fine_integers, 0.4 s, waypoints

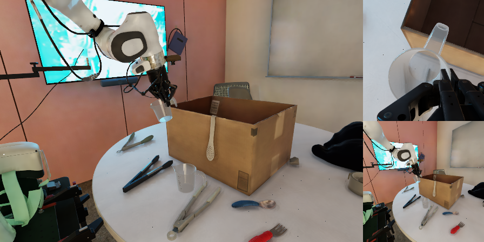R 608 154 297, 35 18 -92, 49 -87 2, 6. Camera 233 -560 460, 50 81 -29, 84 -54 -5
60815,15379,29670,-28932,-7668,-6071,638

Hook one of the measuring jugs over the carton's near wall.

61594,15600,27365,-28810,-7863,-6067,2
